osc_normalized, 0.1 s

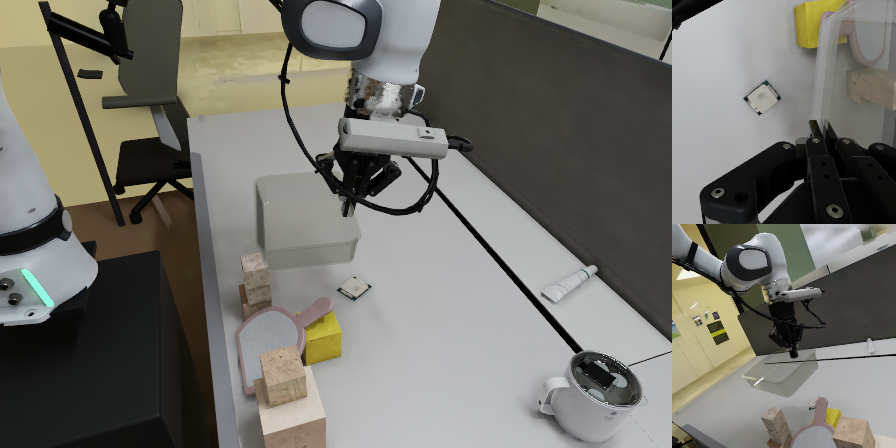R 478 -112 217, -18 4 -98, -97 16 18, 6. Camera 283 -641 607, 25 76 -60, 95 -31 1

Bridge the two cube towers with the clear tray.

[-0.029, -0.035, -0.002, 0.000, 0.003, 0.016, 0.99]
